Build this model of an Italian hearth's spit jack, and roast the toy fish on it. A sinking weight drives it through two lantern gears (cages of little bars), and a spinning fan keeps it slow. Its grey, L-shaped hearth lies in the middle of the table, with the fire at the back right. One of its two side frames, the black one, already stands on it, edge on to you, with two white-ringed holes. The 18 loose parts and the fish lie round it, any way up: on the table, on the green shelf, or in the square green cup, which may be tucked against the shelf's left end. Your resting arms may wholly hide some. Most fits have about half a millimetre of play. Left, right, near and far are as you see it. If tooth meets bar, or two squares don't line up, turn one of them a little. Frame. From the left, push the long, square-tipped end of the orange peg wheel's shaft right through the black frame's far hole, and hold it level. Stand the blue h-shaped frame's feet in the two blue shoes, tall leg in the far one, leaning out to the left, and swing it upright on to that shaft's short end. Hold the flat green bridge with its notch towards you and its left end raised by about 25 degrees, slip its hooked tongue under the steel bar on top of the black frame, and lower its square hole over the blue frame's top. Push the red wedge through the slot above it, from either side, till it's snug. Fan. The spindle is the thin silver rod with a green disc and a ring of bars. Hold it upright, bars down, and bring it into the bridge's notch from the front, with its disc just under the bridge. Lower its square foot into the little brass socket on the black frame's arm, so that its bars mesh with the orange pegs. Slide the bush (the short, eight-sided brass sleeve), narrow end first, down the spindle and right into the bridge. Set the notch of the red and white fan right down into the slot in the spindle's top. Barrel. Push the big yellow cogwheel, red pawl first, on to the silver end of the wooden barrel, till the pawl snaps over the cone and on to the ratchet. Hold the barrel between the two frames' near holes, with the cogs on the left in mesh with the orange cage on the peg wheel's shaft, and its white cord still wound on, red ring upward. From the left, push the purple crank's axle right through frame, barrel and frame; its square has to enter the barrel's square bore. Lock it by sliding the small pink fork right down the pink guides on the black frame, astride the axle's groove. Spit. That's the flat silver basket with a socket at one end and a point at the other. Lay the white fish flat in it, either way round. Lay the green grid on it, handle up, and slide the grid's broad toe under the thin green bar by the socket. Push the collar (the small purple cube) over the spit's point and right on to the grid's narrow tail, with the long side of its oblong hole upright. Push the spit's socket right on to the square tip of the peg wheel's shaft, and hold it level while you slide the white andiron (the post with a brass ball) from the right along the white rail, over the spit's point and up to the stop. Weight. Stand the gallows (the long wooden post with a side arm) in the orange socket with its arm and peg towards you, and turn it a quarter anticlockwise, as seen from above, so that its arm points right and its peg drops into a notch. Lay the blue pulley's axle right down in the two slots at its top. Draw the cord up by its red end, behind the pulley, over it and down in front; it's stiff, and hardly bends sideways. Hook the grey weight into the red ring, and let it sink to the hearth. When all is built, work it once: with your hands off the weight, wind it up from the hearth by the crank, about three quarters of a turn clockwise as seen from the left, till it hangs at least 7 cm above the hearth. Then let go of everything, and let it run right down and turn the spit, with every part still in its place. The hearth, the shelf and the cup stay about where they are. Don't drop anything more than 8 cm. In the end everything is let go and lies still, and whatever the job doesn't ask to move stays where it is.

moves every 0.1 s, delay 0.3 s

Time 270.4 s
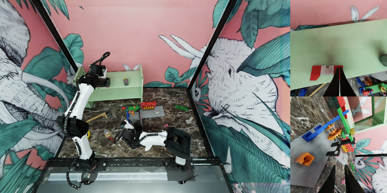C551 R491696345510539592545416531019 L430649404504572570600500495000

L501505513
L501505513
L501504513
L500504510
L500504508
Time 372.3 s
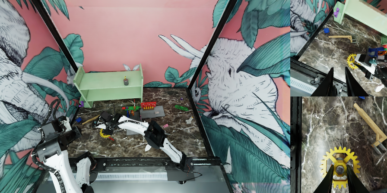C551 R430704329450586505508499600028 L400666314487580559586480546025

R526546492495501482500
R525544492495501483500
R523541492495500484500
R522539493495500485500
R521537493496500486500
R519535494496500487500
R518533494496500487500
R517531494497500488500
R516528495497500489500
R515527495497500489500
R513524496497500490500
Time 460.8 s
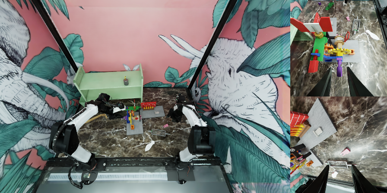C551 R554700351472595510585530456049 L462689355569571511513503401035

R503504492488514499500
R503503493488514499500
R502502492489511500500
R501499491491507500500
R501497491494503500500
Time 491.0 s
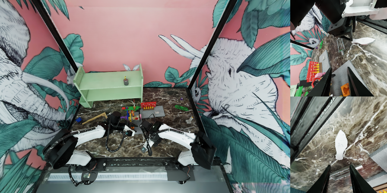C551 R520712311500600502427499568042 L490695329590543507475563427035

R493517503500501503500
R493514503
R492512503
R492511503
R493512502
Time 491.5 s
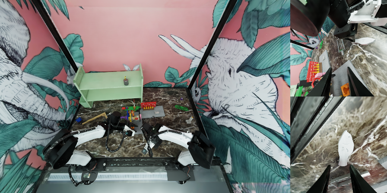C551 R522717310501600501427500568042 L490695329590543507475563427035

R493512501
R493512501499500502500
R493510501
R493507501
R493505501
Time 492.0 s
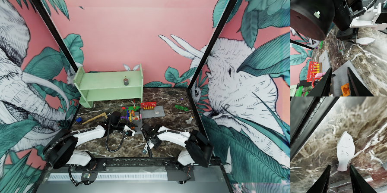C551 R521721310500600502427499568042 L490695329590543507475563427035

R494504501
R495504501
R495504500
R496503500
R497501500
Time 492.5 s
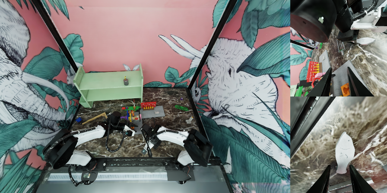C551 R521722311500600502427498568042 L490695329590543507475563427035

hold
hold
R500500500500499500460
R500500500500499500460
R500500500500500500475
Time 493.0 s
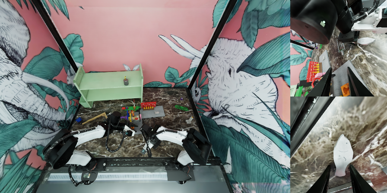C551 R519723311498600501427498568042 L490695329590543507475563427035

R500500500500500500475
R500500500500500500475
R500489500
R501478500
R501467500
R499458501
R500467500
R503480498
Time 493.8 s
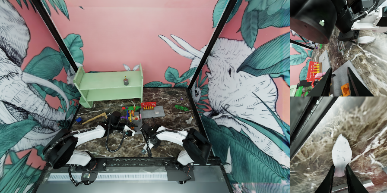C551 R519720310499600500427499568026 L490695329590543507475563427035

R505491497
R503493498
R501493500
R500493501
R498494502
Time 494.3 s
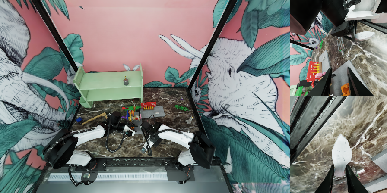C551 R519714310499600500427499568026 L490695329590543507475563427035

R499496502
R499498501
hold
hold
R502498504501507500490
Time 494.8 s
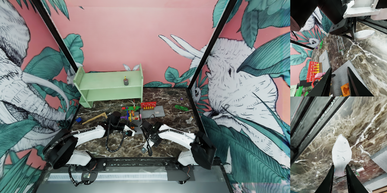C551 R519712310498600501427498568026 L490695329590543507475563427035

R504496506501514500490
R508495510501520500490
R512496513500524500490
R516498516500525499490
R519499517500525499490
R520500519500525499490
R521501521501525500490
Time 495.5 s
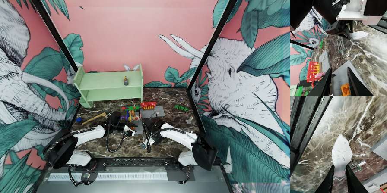C551 R523710314498600501443498582026 L490695329590543507475563427035

R522503522501524500490
R522505523501524500490
R520508522501523500490
R517510521501522500490
R510511516500516499490
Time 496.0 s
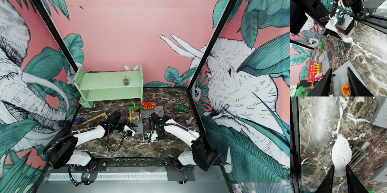C551 R532710321499600501469498595026 L490695329590543507475563427035

R508513513500515499490
R506513511500514499490
R507512512501514500490
R506512509500512499490
R504514507500512499490
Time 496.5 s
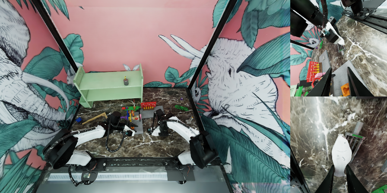C551 R538712327499600501491498600026 L490695329590543507475563427035

R503516504499512499490
R504517504500513499490
R505518502499513499490
R504516501499511499490
R503513500499508499490
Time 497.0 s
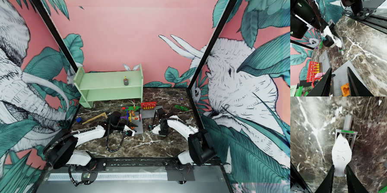C551 R539714330498600503505497600026 L490695329590543507475563427035

R502511500499505499490
R502511499499504498490
R502511498499503498490
R503510498499502498490
R503508498
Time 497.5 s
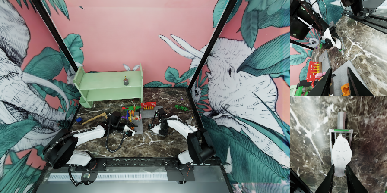C551 R540716331498600503514497599026 L490695329590543507475563427035

R502505500
R501502501
hold
hold
hold
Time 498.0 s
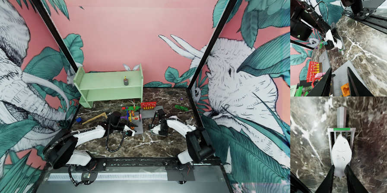C551 R540718331500600502516498599026 L490695329590543507475563427035

hold
R498501498
R496503497499500501490
R497505498
R497506498
R497507499
R496507500
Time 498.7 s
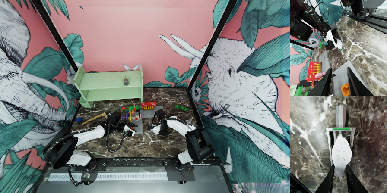C551 R540719331500600502517498599026 L490695329590543507475563427035

R496507500
R496507500
R496504500
R496502500
R496500500
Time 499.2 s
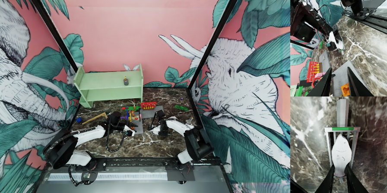C551 R541722330501600502517498599026 L490695329590543507475563427035

R497500500
R497500499
R497500499
R497500499
R498500499
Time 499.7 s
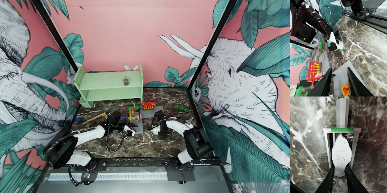C551 R540722330500600502517498599026 L490695329590543507475563427035

hold
hold
hold
hold
R500498500
R500495500
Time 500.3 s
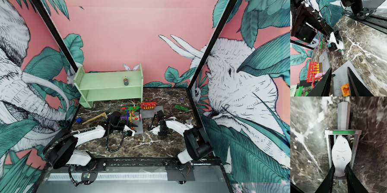C551 R540722330499600502516498599026 L490695329590543507475563427035

R500496500
R500496500
R500496500500500500514
R500496500
R500496500
R500496501500500500496
R500496501
R500496502
R500497503
R500498503
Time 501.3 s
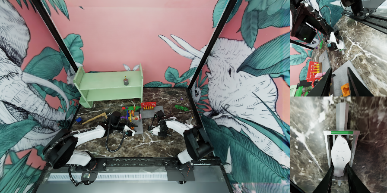C551 R540722330499600501517499599029 L490695329590543507475563427035

R500498502
R500500500500500500500
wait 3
R500498500
R500495500
R500491500
R501488500
R501482499
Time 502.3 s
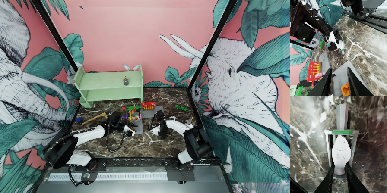C551 R540721330500600500517500599027 L490695329590543506475563427035

R501479499
R501485497
R502493496
R503499495
R503501496
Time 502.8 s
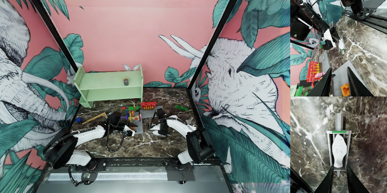C551 R539714331499600502517498599027 L490695329590543506475563427035

R502501498
hold
hold
R502495513499501501500
R503489527
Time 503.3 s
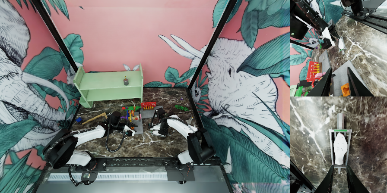C551 R539714330499600501517499599027 L490695329590543506475563427035

R504485539499502502500
R502492528
R505495523497500501500
R507494524496500501500
R509490534496501502500
R512489539498501502500
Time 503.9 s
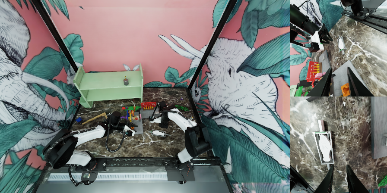C551 R540709341497600503520498598027 L490695329590543506475563427035

R513491536497500503500
R514492533496500503500
R517494533496499503500
R518495532497499503500
R520495531497499503500
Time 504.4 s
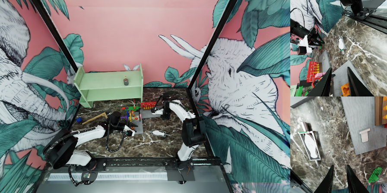C551 R545703357495600503524498597027 L490695329590543506475563427035

R522496530497500503500
R524498529498500503500
R526499528498500503500
R528501526498500503500
R529502526498499503500
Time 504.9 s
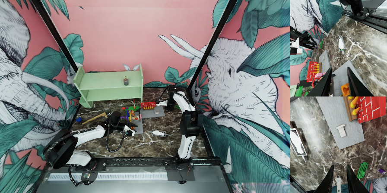C551 R553698373491599505527497596027 L490695329590543506475563427035

R530504524498499503500
R532506522499499503500
R534508520499500503500
R534508519500500503500
R536510517500500503500
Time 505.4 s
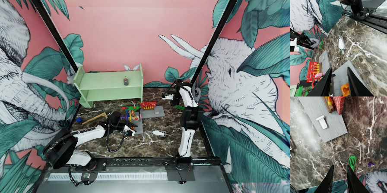C551 R567695387489599509530495595027 L490695329590543506475563427035

R537513515500500504500
R537514513500500504500
R538519510500500504500
R536521507500499503500
R532522504500499503500
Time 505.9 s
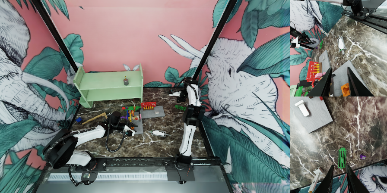C551 R582695395488598513533491594027 L490695329590543506475563427035

R524519504500499503500
R515521500498499503500
R508523497497499504500
R504525495495499504500
R503526494495499504500
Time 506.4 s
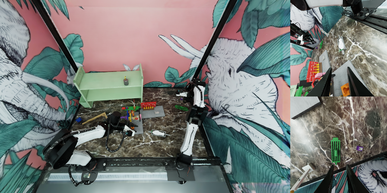C551 R597699397486598516535490593027 L490695329590543506475563427035

R504524496496499504500
R503524496496499504500
R503523497496500503500
R503524496496500503500
R503525496496500503500
